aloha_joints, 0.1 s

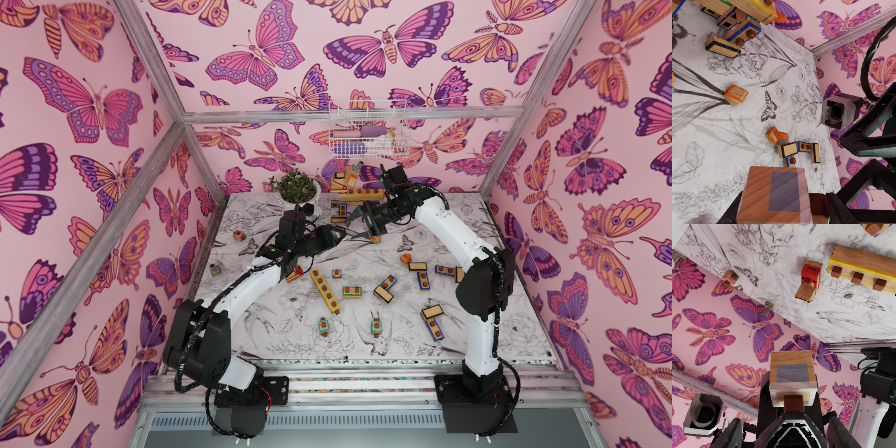R joints 26 117 116 -58 -47 96, 382 18 245, -2 81 -58, -84 -33 -43, 49. L joints -24 86 59 -2 28 -46, 375 58 219, 53 -74 -42, -18 -58 79, 42. Camera -121 59 908, 62 1 -79, -1 -100 -2
[-0.413, 1.493, 1.035, -0.038, 0.485, -0.806, 0.46, 0.459, 2.037, 2.024, -1.013, -0.825, 1.677, 0.54]

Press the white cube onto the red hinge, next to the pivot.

[-0.413, 1.493, 1.035, -0.038, 0.485, -0.806, 0.00, 0.458, 2.042, 2.025, -1.015, -0.827, 1.675, 0.55]
